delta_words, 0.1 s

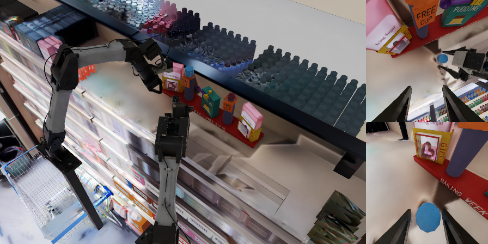R -34 993 905, -13 50 86, 99 0 15, 59. L -114 860 948, 36 92 13, 43 -4 -90, 59. Camera 1023, 0 75 66, 100 0 0

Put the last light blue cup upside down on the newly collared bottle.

R right 1 down 1 cw 1 close 6 L right 0 tipaway 0 open 1
